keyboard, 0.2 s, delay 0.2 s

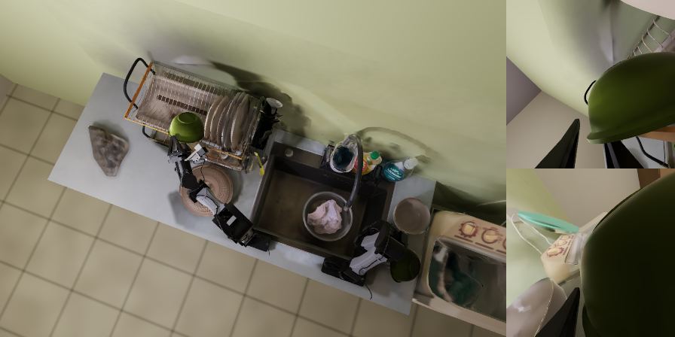R 686 1474 -26, 93 13 -33, -35 53 -78, 32. L -305 1182 394, -24 -31 92, 25 90 37, 32. Camera 1535, 0 97 22, 100 0 0

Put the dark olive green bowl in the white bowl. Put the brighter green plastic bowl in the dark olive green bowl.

R> x32 L> x32
